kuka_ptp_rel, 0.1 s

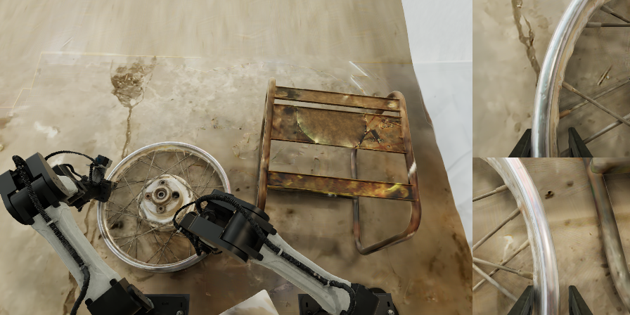R joints 59 161 77 1 35 75, 275 49 56, 54 -21 -81, -31 -95 4, 33. L joints 41 165 89 5 31 55, 407 465 55, 54 -21 -81, -34 -94 1, 34. Camera 14 13 1059, 44 0 -90, 0 -100 -1

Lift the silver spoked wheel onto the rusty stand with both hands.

R: PTP_REL {A1 -0.19, A2 0.37, A3 0.17, A4 0.39, A5 -0.03, A6 -0.23}
R: GRIP(32.5)
L: PTP_REL {A1 -0.11, A2 0.27, A3 0.25, A4 0.11, A5 -0.04, A6 -0.11}
L: GRIP(33.4)
